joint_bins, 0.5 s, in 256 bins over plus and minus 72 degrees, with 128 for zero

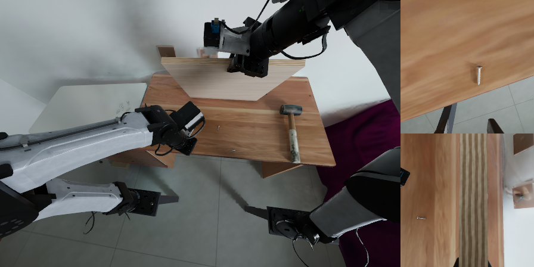R joints 34 111 135 -76 -10 -59, 365 -25 327, 39 48 -78, 89 0 45, 17. L joints -44 89 59 -51 -5 -22, 222 117 72, 17 -5 -98, -37 -93 -2, 35. Camera 46 5 570, 43 11 -90, 12 -99 -7

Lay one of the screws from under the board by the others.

128 128 128 128 128 128 6 126 131 128 130 128 127 95
